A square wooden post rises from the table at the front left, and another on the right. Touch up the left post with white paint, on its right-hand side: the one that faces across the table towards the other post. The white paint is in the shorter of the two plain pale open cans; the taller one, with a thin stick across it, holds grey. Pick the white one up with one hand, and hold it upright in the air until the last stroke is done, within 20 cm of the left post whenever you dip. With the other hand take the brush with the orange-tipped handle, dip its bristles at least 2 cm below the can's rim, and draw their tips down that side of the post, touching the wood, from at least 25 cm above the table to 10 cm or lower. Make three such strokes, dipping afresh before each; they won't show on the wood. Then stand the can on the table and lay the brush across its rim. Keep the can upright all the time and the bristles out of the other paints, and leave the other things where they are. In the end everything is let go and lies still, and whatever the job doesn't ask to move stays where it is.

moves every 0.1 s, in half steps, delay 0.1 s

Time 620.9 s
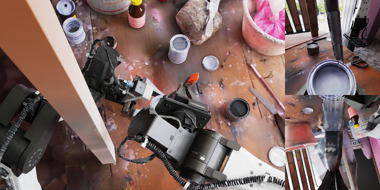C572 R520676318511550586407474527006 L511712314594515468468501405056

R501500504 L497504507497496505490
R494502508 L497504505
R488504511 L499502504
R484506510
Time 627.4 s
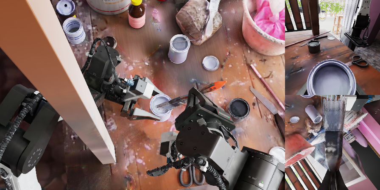C572 R524666311484544588424437518006 L511713315594517470470499405056

R472452468508488580494
R463456463508486580494
R458454462509484582494
R454456461509484582494
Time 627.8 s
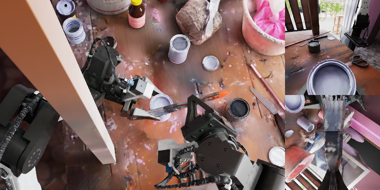C572 R522665307470537588442420514006 L511713315594517470470499405056

R452458462507484585494
R448458461507484585494
R448458461507482585494
R453454466505486575494
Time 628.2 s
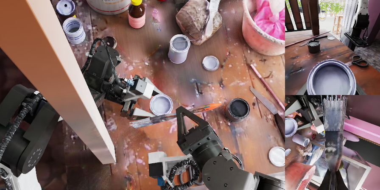C572 R516668301456527586463408510006 L511713315594517470470499405056

R458448471505488567494
R464442478504492554494
R467454483504496542494
R472468486503498532494
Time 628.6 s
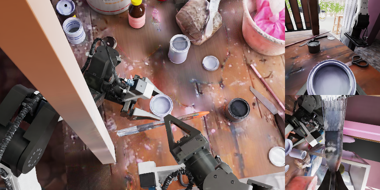C572 R509666298447517583481402507006 L511713315594517470470499405056

R476470487502500528494
R486468491502502528494
R490466492502504526494
R490464492502504526494
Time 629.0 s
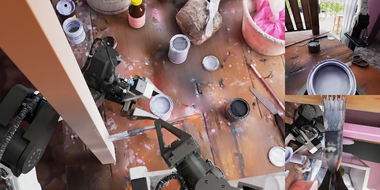C572 R505667296445516582482402507006 L511713315594517470470499405056

R489464490502502526494
R487462489502500526494
R485462487502498526494
R485462487502498526494
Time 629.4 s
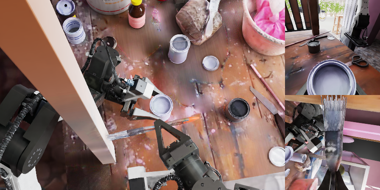C572 R505667296448515584482402507006 L511713315594517470470499405056

R485462487500496527494
R485460489500494527494
R485460489500494527494
R485460489500494527494
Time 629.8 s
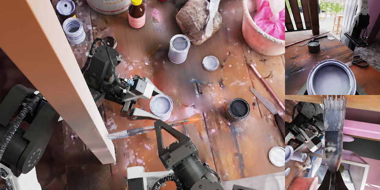C572 R505668295449515585482402507006 L511713315594517470470499405056

R485460489500494527494
R485460489500494525494
R486460491502492524494
R486460491501492522494
R486462491503492522494
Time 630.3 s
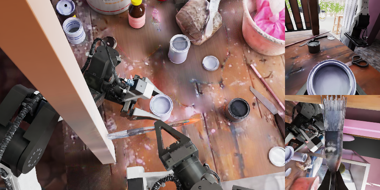C572 R505668295450515585484402507006 L511713315594517470470499405056

R486462491503492522494
R486470491504492518494
R484482491505492511494
R483508490507490503494
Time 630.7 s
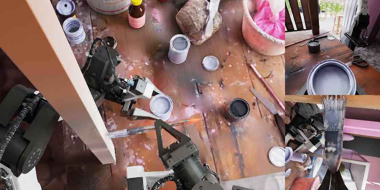C572 R505667295450513586486401507006 L511713315594517470470499405056

R483530488509490494494
R482562486508488490494
R482588486507488484494
R482586486504488481494
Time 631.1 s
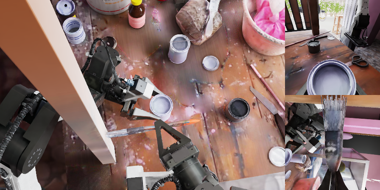C572 R505668296451509587491401505006 L511713315594517470470499405056

R482602484500486475494
R483610481498486476494
R483604481498484476494
R485616479496484474494
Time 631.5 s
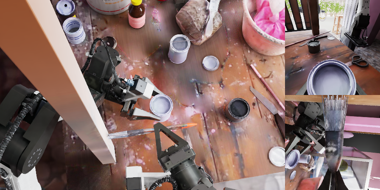C572 R505678296453509588490401505006 L511713315594517470470499405056

R485614479497482476494
R485598479497482478494
R485604479495482479494
R485602479494484483494
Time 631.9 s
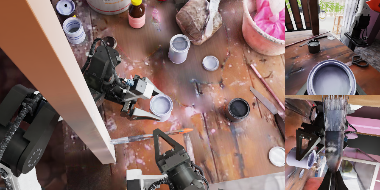C572 R505691296454513588485401507006 L511713315594517470470499405056

R485590479494484485494
R487598478494482485494
R487590478495482489494
R487582478495482489494
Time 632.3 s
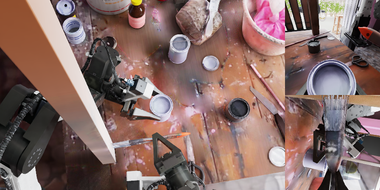C572 R505703296455517588482402510006 L511713315594517470470499405056

R487574478495482489494
R487556480496482493494
R487550480497484495494
R487548480496484493494
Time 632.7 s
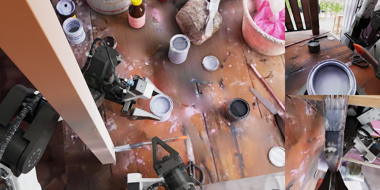C572 R505712296455519587480403511006 L511713315594517470470499405056

R487542480496482493494
R487536480496482493494
R487534480496482491494
R487538480497482488494
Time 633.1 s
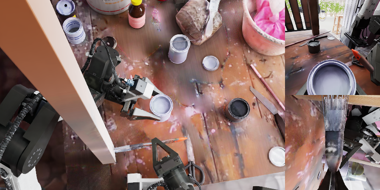C572 R505716296455519587482402512006 L511713315594517470470499405056

R487542480497482486494
R487544480497482486494
R489534480497482486494
R487526480497480486494
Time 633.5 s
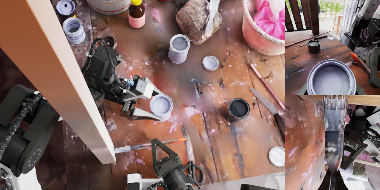C572 R505719296456519587482402512006 L511713315594517470470499405056

R489522480497482486494
R489522480497482486494
R489522480497482486494
R489522480497482486494
R489522480497482486494
R489522480497482486494
R489522480497482486494
R489522480497482486494
R489522480497482486494
R489522480497482486494
R498518482497482486494 L496502511500496500490
R506514482497482486494 L492504520500492500490
R527502485493484489494 L483518543500480500490
